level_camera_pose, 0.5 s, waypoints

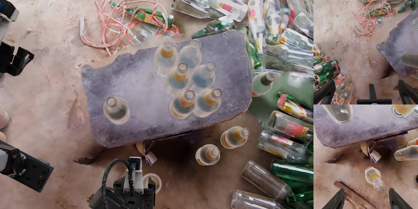R -55 968 -20, 5 85 52, 100 -3 -5, 66. L -345 765 294, 21 89 40, 89 0 -46, 93. Camera 1078, 0 98 20, 100 0 0
R486742245505585552600497495066 L414691323521589540589500454093

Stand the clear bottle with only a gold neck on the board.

R494750233513583554597499478067
